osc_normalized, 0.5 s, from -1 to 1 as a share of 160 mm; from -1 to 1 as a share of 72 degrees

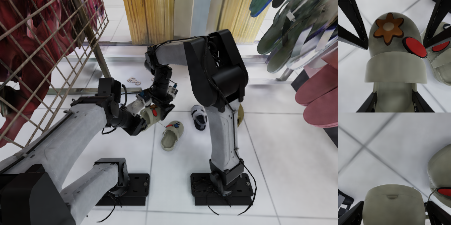R 265 61 73, -29 23 -93, -66 -75 2, 87. L 208 115 76, 39 -35 -85, -66 -75 0, 49. Camera -113 -1 561, 61 1 -79, 0 -100 -1

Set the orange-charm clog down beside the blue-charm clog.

[0.037, -0.126, 0.430, 0.013, -0.052, 0.056, -0.85, 0.000, 0.000, 0.000, 0.000, 0.000, 0.000, 0.37]
